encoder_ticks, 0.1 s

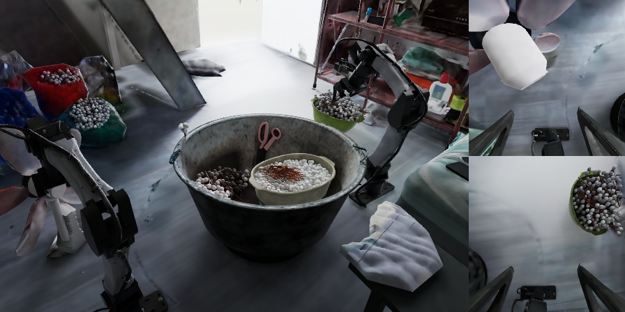R joints -13 76 98 -85 -5 -11, 269 -542 305, 47 -1 -88, -2 -100 1, 92. L joints 12 78 98 -86 7 11, 272 536 298, 44 -3 -90, 0 -100 3, 92. Camera -609 543 935, 69 -44 -58, -53 -85 0
1894,2918,3163,1085,1990,1924,92,2186,2931,3164,1073,2132,2168,92

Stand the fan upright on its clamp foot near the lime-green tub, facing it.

1894,2918,3163,1085,1990,1924,92,2194,2913,3134,1104,2140,2174,92
